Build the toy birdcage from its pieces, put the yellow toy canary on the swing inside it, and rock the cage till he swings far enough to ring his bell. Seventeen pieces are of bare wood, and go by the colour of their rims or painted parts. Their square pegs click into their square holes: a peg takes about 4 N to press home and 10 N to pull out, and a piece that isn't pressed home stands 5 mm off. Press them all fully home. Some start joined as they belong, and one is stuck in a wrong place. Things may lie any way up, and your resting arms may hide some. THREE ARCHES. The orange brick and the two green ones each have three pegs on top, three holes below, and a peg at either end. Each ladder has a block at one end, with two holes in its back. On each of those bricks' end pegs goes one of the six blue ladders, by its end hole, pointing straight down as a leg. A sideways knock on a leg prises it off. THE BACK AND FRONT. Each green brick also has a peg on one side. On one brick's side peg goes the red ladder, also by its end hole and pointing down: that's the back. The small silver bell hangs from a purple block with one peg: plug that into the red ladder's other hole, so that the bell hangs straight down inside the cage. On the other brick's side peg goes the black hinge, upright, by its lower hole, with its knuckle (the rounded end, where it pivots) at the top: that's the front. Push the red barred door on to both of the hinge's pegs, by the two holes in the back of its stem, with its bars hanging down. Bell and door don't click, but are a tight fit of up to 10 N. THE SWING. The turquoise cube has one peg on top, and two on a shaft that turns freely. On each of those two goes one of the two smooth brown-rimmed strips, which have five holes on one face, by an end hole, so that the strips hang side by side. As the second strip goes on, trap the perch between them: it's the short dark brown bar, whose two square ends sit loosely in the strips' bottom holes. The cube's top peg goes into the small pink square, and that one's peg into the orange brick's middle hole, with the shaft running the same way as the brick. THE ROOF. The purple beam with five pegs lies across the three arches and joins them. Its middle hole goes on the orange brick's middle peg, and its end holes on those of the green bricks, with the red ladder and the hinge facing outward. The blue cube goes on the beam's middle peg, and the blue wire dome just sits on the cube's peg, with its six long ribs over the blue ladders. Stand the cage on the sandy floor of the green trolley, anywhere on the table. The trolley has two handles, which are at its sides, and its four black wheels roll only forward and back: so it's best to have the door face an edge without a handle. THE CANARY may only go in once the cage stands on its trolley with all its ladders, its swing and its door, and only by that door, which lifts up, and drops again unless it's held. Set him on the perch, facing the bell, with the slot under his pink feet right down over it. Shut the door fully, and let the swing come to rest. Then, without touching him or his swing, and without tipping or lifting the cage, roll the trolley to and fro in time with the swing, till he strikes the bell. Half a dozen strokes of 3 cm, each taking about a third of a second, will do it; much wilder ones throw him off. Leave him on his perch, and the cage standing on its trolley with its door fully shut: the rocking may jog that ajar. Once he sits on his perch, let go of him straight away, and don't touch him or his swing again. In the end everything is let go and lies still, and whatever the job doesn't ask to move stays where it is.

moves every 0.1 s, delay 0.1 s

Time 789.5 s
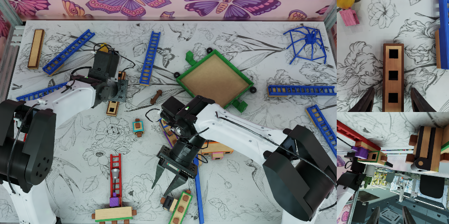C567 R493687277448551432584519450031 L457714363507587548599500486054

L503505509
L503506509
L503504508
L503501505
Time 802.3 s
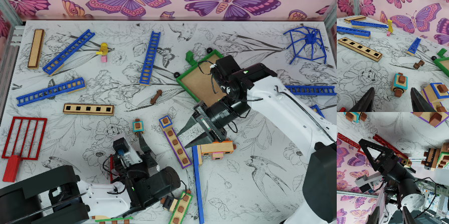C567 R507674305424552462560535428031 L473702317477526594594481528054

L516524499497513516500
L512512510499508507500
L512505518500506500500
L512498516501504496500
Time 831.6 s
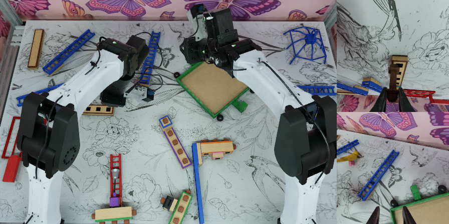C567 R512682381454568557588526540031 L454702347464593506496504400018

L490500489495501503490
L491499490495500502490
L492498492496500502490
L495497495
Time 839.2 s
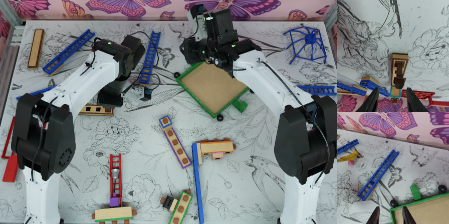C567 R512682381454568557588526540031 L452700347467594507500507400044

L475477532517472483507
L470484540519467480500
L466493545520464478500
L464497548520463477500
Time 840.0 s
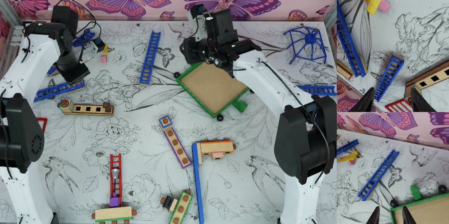C567 R512682381454568557588526540031 L426695367488597520567523429054

L451514541518467479500
L449513539518468479500
L447509537519470480500
L445508534519471481500
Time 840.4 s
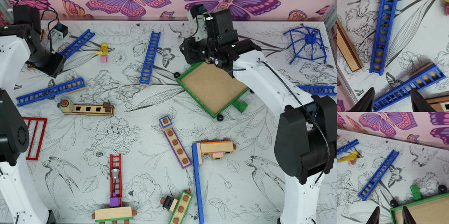C567 R512682381454568557588526540031 L407699376495595531591517461054

L444507531519472482500
L444506529519473483500
L461512531516481487500
L477519534513488490500
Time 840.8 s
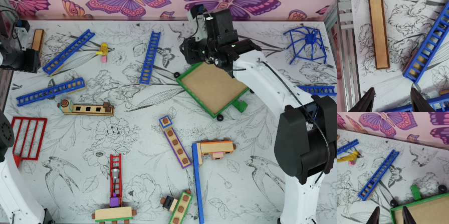C567 R512682381454568557588526540031 L388702380498591542600505493054

L493516530510495494500
L503510523507499496500
L504501517506501498500
L503497516507501499500
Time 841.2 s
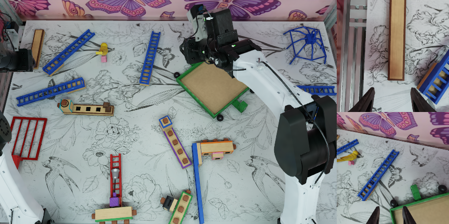C567 R512682381454568557588526540031 L383707384499589545600500503054

L503498516506502499500
L504499514506502499500
L504500512504502499500
L503502508
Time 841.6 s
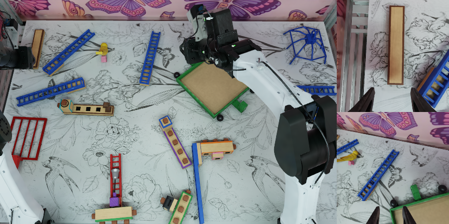C567 R512682381454568557588526540031 L383706387499587549600500502054

L501503504
L500502501
hold
hold
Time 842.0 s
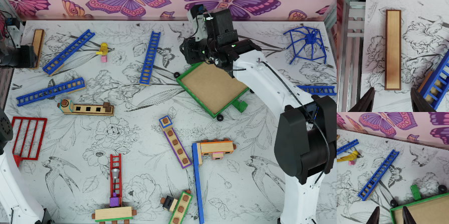C567 R512682381454568557588526540031 L384707388501587550600499501054

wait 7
L499507504
L500513507
L500518510
L501521509
L502517508
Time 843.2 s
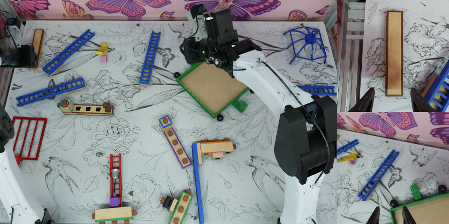C567 R512682381454568557588526540031 L383710390501587550600499501054

L502510507
L502506507
L501505508
L501508508
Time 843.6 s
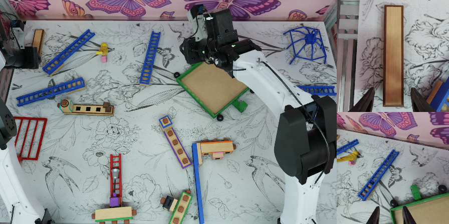C567 R512682381454568557588526540031 L384713392501587549600498501054

L501511507
L501511505
L501508503
L500504502
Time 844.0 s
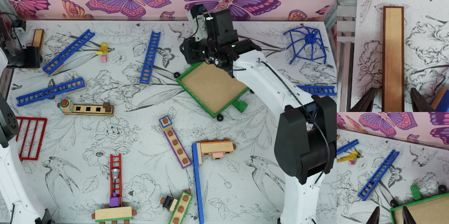C567 R512682381454568557588526540031 L384715393501587550600498501054

L500502502
L500501502
L500501502
L500502502
L500502501
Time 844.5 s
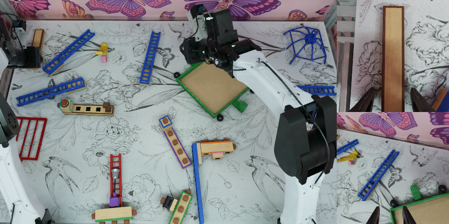C567 R512682381454568557588526540031 L384715394501587550600498501054

L500502500
hold
hold
hold
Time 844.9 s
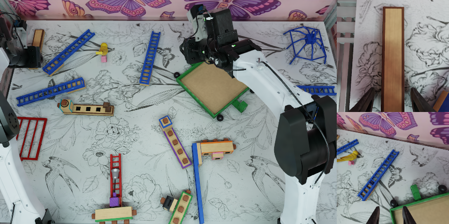C567 R512682381454568557588526540031 L384716394500587550600499501054

L500501499500500500460
L500501499500500500460
L500501499500500500464
L500501499500500500470
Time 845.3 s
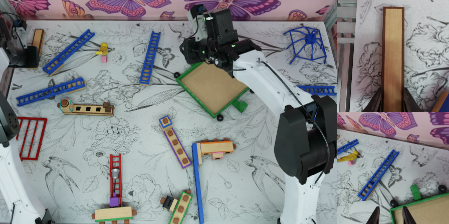C567 R512682381454568557588526540031 L384716394500587550600499501031

L501501499500500500470
L501501499500500500470
L501502498
L501501498
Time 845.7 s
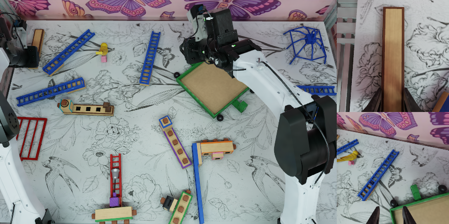C567 R512682381454568557588526540031 L384716394500586550600499501031

L501501498
L501501498
L501501498
L501501498
L501501498
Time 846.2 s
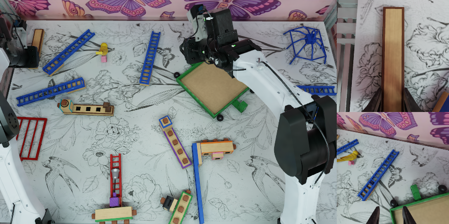C567 R512682381454568557588526540031 L384716394500586551600499501031

L501502498
L501502498
L501501498
L501501498
L501502498
L501501498
R494509491500500495500 L501496499
R488519481500500491500 L501492499
R480530468501500484500 L504476497499504501490
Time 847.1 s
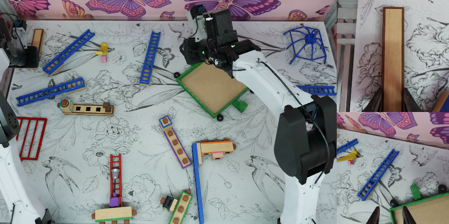C567 R512684380455570556588525540031 L384716394500586551600499501031

R476531461504500480500 L507460495499507502490
R475524460509501478500 L518448486498519505490
R477516462513501477500 L528436480498531508490
R476506466518501479500 L537428476501542510490
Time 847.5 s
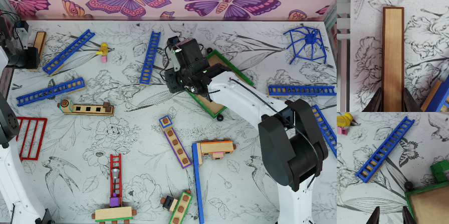C567 R501701364468580551590509543031 L386713390503589545600500494031

R474499469521501480500 L542425473503548510490
R469493473523502484500 L545436466503551508490
R465490476524502488500 L546449460501553507490
R461491480524503493500 L546466454499553504490
